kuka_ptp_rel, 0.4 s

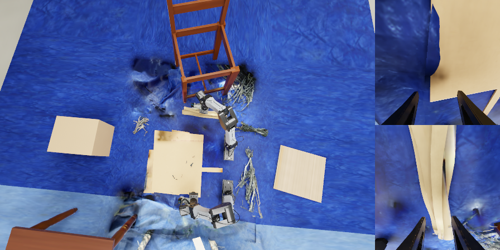R joints -52 120 80 -52 1 -45, 224 -475 84, -4 1 -100, -13 -99 0, 42. L joints 18 106 47 -34 11 15, 258 229 40, 2 -20 -98, 6 -98 20, 64. Camera 331 -47 1403, 2 -21 -98, -100 -9 0

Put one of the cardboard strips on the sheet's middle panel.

R: PTP_REL {A1 -2.08, A2 -0.62, A3 -7.03, A4 7.13, A5 -0.69, A6 -1.97}
R: GRIP(41.4)
L: GRIP(62.5)
